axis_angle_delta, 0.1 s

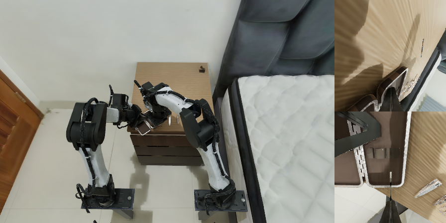R 342 31 524, 2 1 -100, 63 -78 0, 1. L 398 107 496, 40 -64 -65, 49 -45 74, 0. Camera -157 -20 1374, 56 1 -83, 2 -100 0

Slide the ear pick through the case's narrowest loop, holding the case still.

right position: 0.2 0.1 -0.7; rotation: 0.05 0.22 0.97 2.0; gripper: 0.0
left position: -0.2 0.0 -0.3; rotation: 0.58 0.78 0.24 1.1
